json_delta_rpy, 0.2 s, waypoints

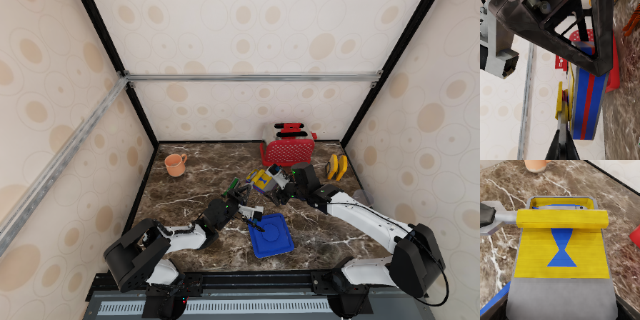R 310 -65 183, 48 61 -63, 79 -62 0, 76. L 296 28 210, 77 -63 0, -1 -1 -100, 5. Camera -121 66 879, 64 -1 -77, -1 -100 0

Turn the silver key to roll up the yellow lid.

{"right": {"position": {"x": 0.3, "y": -1.9, "z": -1.7}, "rotation": {"roll": -0.3, "pitch": 0.1, "yaw": -0.2}, "grip": 0.70}, "left": {"position": {"x": 1.4, "y": -0.3, "z": -1.0}, "rotation": {"roll": 0.1, "pitch": -0.3, "yaw": 0.1}, "grip": 0.00}}
